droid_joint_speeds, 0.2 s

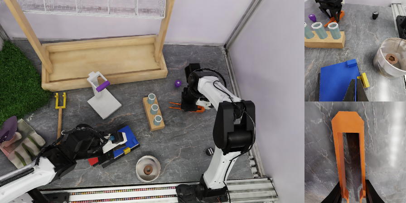R joints 4 117 82 -55 -1 103, 374 -282 19, 0 1 -100, -98 19 0, 35. L joints -45 73 25 14 26 19, 185 12 101, 21 -83 -51, -97 -23 -2, 0. Camera 5 -6 865, 42 -13 -90, -6 -99 11

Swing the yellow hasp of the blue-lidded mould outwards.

[0.00, 0.00, 0.00, 0.00, 0.00, 0.00, 0.63, -0.10, 0.26, -0.05, 0.21, -0.10, -0.08, 1.00]
